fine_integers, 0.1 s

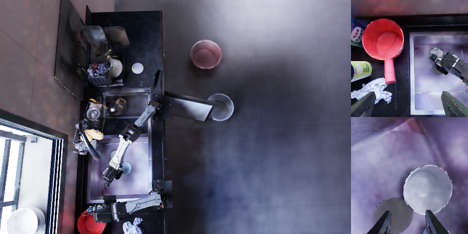R 329 167 112, 29 23 -93, 86 -50 15, 47. L 275 352 499, 47 0 -88, -1 -100 -1, 92. Camera -120 193 1983, -1 -23 -97, -100 3 0
32866,16735,11229,-26141,-15519,-5779,4675,27518,35213,49889,-30433,241,-7648,9220

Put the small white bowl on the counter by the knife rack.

33451,17687,8374,-26148,-15624,-5667,4756,27522,35212,49904,-30430,244,-7661,9220
